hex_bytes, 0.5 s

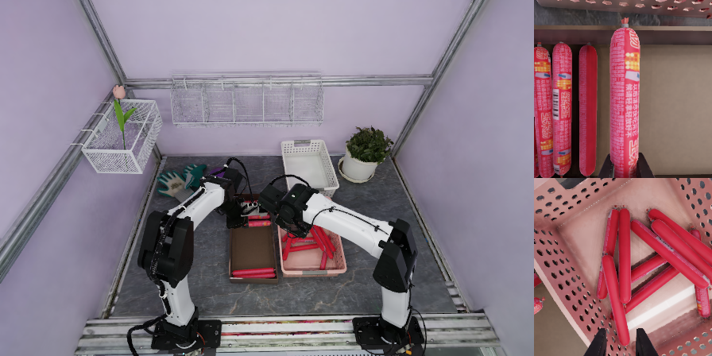R 95 731 395, 16 94 30, 86 2 -52, 24. L -77 796 442, 34 94 1, 7 -1 -100, 16. Camera 870, 0 77 64, 100 0 0

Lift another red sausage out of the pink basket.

7F079DA9593E72871DC2475883D9AE805802802E5E
